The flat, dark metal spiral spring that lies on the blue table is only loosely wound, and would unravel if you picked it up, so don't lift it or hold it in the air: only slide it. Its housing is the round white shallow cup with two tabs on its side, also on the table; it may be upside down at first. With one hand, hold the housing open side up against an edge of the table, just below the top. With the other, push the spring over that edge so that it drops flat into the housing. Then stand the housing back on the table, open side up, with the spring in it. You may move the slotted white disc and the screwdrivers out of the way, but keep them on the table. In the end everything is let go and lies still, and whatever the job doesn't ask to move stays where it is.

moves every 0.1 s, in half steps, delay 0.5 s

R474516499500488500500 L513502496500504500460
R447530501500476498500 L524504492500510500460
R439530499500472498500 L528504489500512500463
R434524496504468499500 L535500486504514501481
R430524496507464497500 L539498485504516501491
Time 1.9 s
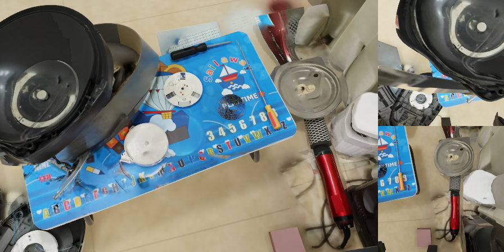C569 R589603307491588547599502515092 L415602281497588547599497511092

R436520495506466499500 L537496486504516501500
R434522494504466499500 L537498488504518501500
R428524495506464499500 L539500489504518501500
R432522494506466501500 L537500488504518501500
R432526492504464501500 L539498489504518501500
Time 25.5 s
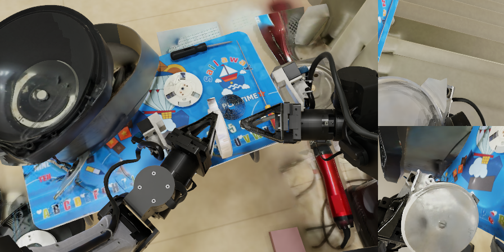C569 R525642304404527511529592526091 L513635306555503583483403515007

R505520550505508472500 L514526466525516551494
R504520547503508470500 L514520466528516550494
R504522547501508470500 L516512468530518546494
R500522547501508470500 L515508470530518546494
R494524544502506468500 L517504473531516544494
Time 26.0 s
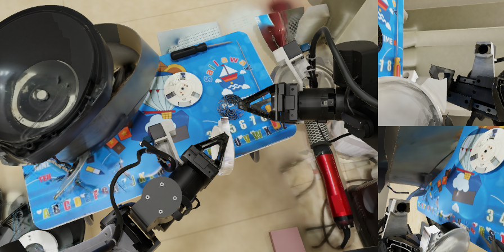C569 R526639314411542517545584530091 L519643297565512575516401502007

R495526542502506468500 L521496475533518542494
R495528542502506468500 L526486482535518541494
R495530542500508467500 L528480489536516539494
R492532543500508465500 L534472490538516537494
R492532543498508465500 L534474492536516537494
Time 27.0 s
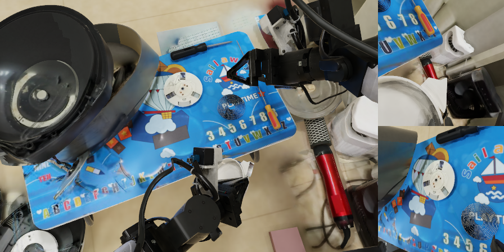C569 R527644333435571527576559527091 L529659280572542556565431468007

R488542543501508462500 L532500504535512543494
R488546543499508459500 L533498506535512543494
R488546543499508459500 L537494507537512543494
R486548542502508458500 L537492509537512543494
R484548542503508458500 L537492509537512541494
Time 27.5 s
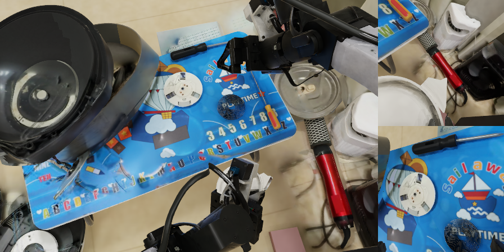C569 R525647342453583529588541525091 L537661274569552551573456448007

R488552532501508462500 L536492513537512541494
R493558519500508465500 L536494513536510539494
R504566491496506475500 L523504518533508532494
R512568470493506482500 L510512524528504523494
R513564462490506488500 L497514528523498518494
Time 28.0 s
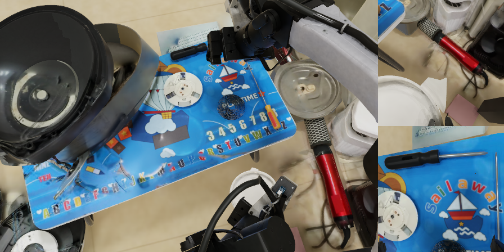C569 R521653351475592531596518523091 L545665269560564549572485432007

R513542464492506490500 L490516531518496511494
R504510480497504495500 L490510531515494505494
R501498484 L488510530514494502494
R501494486 L479518529511492506494
R501494486 L471526525511492508494
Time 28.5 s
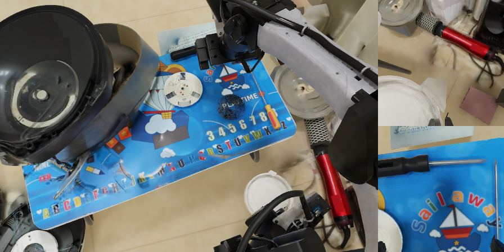C569 R520663353490594531597502523091 L550670267551570550564508423007

R501494486 L469528523508492510494
R501494486 L473516524508492510494
R501494486 L477502526509490508494
R501494486 L481492527509490508494
R501494486 L481492527509490508494
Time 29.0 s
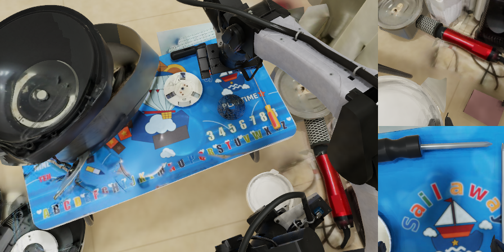C569 R521667351493595529597501522091 L552672268553567552562510422007

R501494486 L483490527509490506494
R501494486 L487484528510490502494
R501494486 L487484528510490502494
R502494488 L487484528510490502494
R504494491 L487486528510490502494
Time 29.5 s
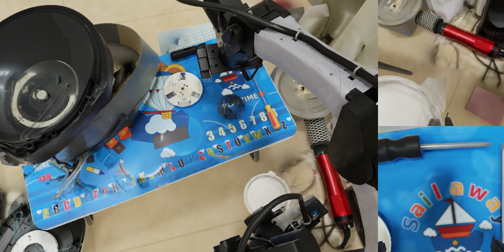C569 R521667351493595529597501522091 L551675268551569551562512422007

R504492491 L487486528510490502494
R504494491 L489486527510492502494
R504494491 L489486527510492502494
R504492491 L490486525508492501494
R503492492 L490486525508492501494
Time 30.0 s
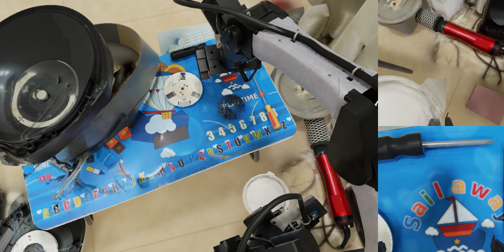C569 R520667351493595529598500522091 L550675268551569551562512422007

R503492492 L490486525508492501494
R503492492 L490486525508492501494
R503492492 L490486525508492501494
R503492492 L490486525508492501494
R503492492 L492488521506494501494
R503492492 L496488513506496501494
R501496496 L501488508
L503490505
R499502496 L504490503
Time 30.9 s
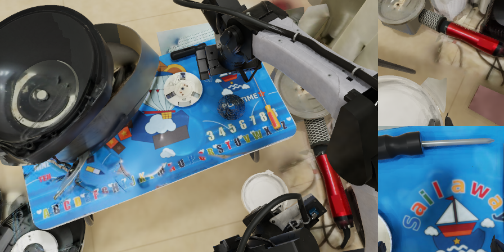C569 R521667351494595529598500522091 L550675269550569553563514423007

L504490501
L504490501
L504490501
L504490501
L504490501
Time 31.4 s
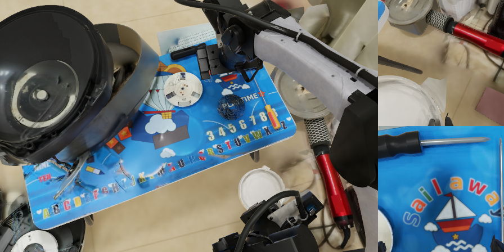C569 R521666350494595529598500521091 L548675271547568556564516425007

L504490501
L504490501
L506490501
R502500500500500500460 L502510511499500496494
R502500500500500500460 L498528522
R503516492500500500460 L493546527
R504526487498500500466 L484570522493502505494
R502528486500500500477 L481580507490504510494
R500524490500500502493 L482568501488506508494
R499518492 L486552499491506504494
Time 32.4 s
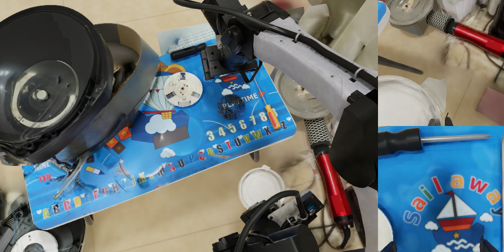C569 R521666349494596529598500521062 L549674272548567557565516426007

R499514494 L486548499491506504494
R499512496 L483552495491506506494
R496508497 L483554491490506508494
R496508497 L483552493492506509494
R497508495 L480552496492504509494
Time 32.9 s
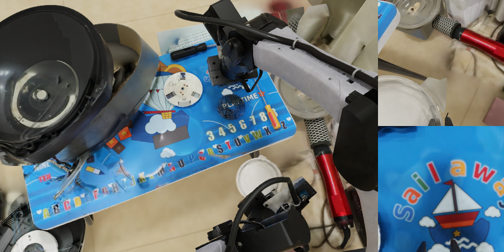C569 R522672346495596527598499521019 L548677278549565558567515427007

R497510493 L479550502493504507494
R497506495 L482548499493504507494
R496504501 L483548493491504506494
R495500505 L484548489492504509494
R495498505 L484548489492504509494
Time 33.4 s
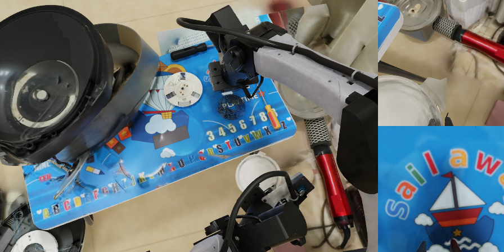C569 R523674344495596527598499521019 L548677280550565558567515427007

R495498505 L484548489492504509494
R495498505 L484548489493504507494
R495498507 L484548489493504507494
R495498507 L484548489491504506494
R495498507 L482550489490502508494
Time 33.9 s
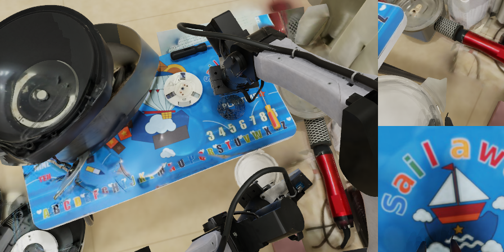C569 R523676343495596527598499521019 L548678282550565558566514427007

R495498505 L482548489492502509494
R495498505 L482548489492502509494
R495498505 L482548489492502509494
R495498503 L482548489492502509494
R495498503 L482548489492502509494
R500500500500500500500 L500500500500500500494
L500500500
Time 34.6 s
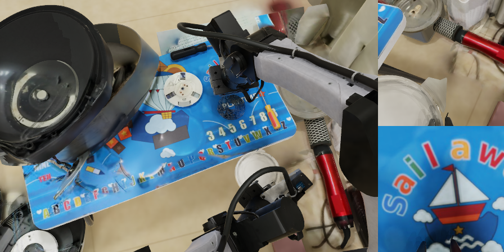C569 R523675343495596527598499521019 L548677282550564558566514426007

L500496500
hold
L496508497498500502494
L489528492495502505494
L486540487493502507494
L486538487493502507494
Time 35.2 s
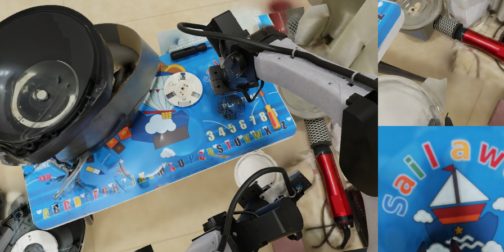C569 R523675343495596527598499521019 L547679282550565557566515426007

L486538487493502505494
L486538487493502505494
L486538487493502507494
L486538487493502507494
L486538487493502507494
L486538487493502507494
L486538487493502507494
L486538487493502507494
L486536489493500507494
L486534489493500507494
L487530492493498505494
L489524492493498503494
L504492501
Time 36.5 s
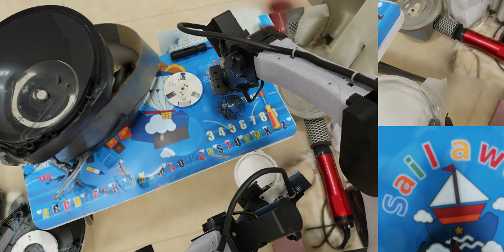C569 R523675343495596527598499521019 L547679282550565557565515426007

L513468506502498490494
L515466509504498491494
L515468509504500491494
L515466509503498492494
L515466509503498492494
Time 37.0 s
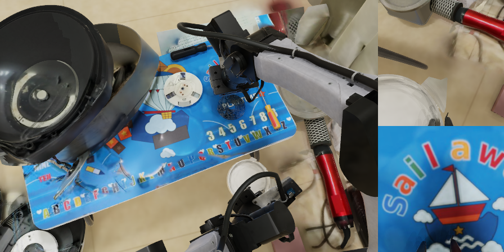C569 R523675343495596527598499521019 L544687279546571554564516425007

L515466509504498491494
L517464509504498491494
L517464509504498491494
L525448510501498484494
L534430514498498477494
L532432514500498478494
L534428516502498480494
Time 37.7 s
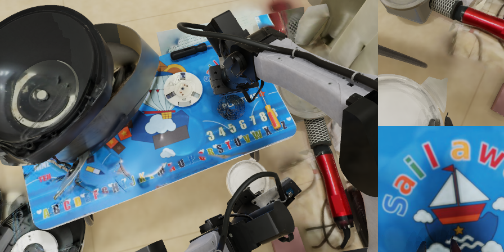C569 R523675343495596527598499521019 L543688279546571553564515424007

L534428514505498481494
L536426515505498481494
L532432516507498483494
L530438514509498485494
L528442513508500487494
L524448512508500487494
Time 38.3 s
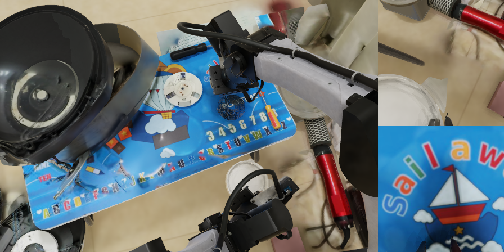C569 R523675343495596527598499521019 L543689278546573551564512424007

L522452512508500489494
L519458509510500492494
L519458509510500492494
L519458509510500492494
L519458509510500492494
L519460509510500492494
L517462509507500493494
L513464508507498495494
L515464509505498493494
L515464509505498493494
L515464509505500493494
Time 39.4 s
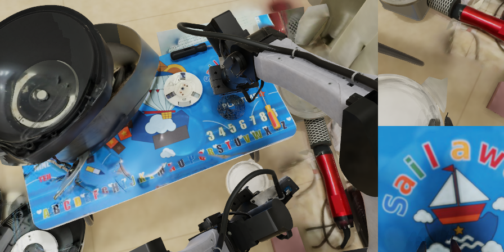C569 R523675343495596527598499521019 L543689279547572551565511424007

L515466507505500493494
L515466507505500493494
L515466507505500493494
L515466507505500493494
L515466507505500493494
L515466507505500493494
L513466508505498493494
L513470508505498495494
L509480506
L507488505
L508490503
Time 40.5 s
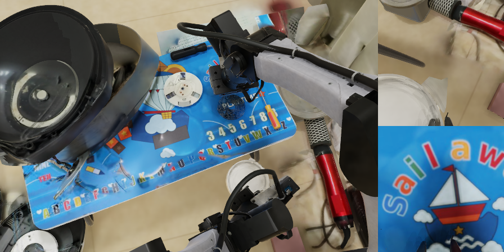C569 R523675343495596527598499521019 L543688279547572551564512425007

L509490504
L508490503
L509490504
L509490504
L509490504
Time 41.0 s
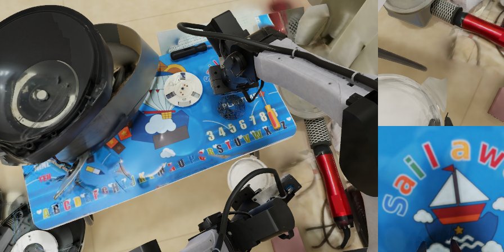C569 R523675343495596527598499521019 L544685280548570553565512425007

L508490503
L508490503
L508490501
L508492501
L508492501
R501508494 L506492503
R500516490 L505492505
R502516476496500499500 L505492505
R506516465490500498500 L505492507
R508516455484500497500 L505492507
R509516449482502497500 L505492507
R510516445480502498500 L507494505
R508516443480502498500 L507492505
R507516440478500498500 L507492505
R507514440478500500500 L505494505
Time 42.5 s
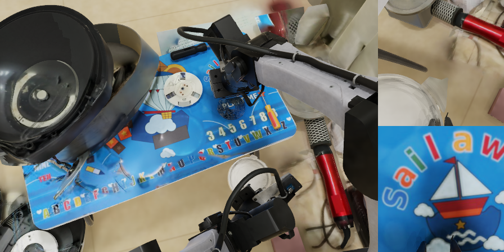C569 R524676341495596528598499521019 L544685280548570553565513425006

R505514440478500500500 L505494505
R507514440478502500500 L505494505
R504514442478502500500 L505494505
R505514440478500500500 L505494505
R505514440478500500500 L503496505
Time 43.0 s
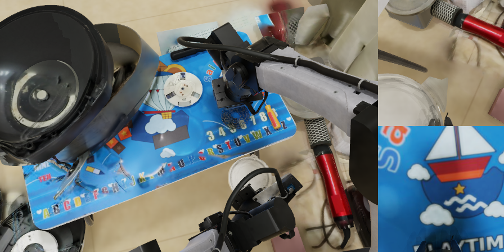C569 R526676333498598520598497521019 L544685280548570554565513425006

R507514438476500500500
R507514440476502500500
R507512440478502500500
R505512440478502500500
R505512438476502500500
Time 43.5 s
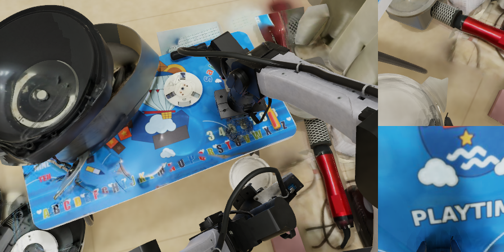C569 R527676324500599511598497521019 L545684280548569554565513425006

R505512438476502500500
R507512438478502500500
R507512438476502498500
R507512438476502498500
R502514454482502501500
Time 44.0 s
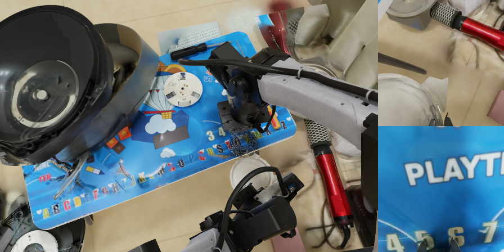C569 R529676315502600501598497521019 L545684280549569553565512425006

R504512456482502501500
R504512454482502499500
R504514454480502498500
R503514458482502499500
R504510464482502499500 L500500500
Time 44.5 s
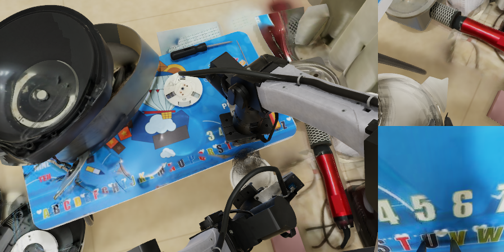C569 R531676306504600492598497521019 L545684280549569553565512425006

R505506462482502499500
R504502464482502499500 L500500498
R501500470486502499500
R500500478487502502500
R497502483491502503500
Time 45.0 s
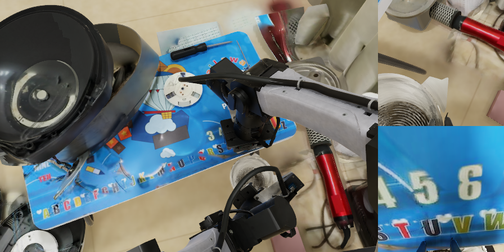C569 R531676302505599488598498521019 L545684280549569553565512425006

R499502486491502503500
R498502487492502501500
R498502487494502501500
R498502489494502501500
R498502489493502503500
